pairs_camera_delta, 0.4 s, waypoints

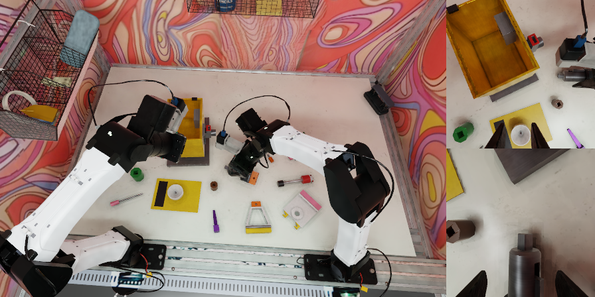R 41 60 888, -43 44 79, 45 -66 61, 61. L -126 -17 722, 22 -4 97, 92 35 -20, 25. Camera 853, 0 -48 -88

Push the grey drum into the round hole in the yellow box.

R: position x=-2 y=+9 z=+17 rotation rx=+0.0 ry=+1.3 rz=+0.6 grip=-1 | L: position x=+2 y=-5 z=-3 rotation rx=+1.3 ry=+0.7 rz=-0.4 grip=+1
